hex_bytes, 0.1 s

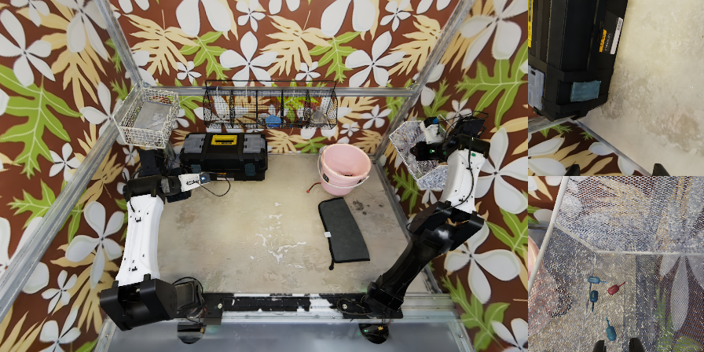R 581 584 594, -2 71 71, 100 -4 6, 12. L -269 605 453, 12 76 64, 21 61 -76, 44. Camera 882, 0 78 63, 100 0 0

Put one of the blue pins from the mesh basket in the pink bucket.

80680282B8218007D2E2E80080080080080080084B
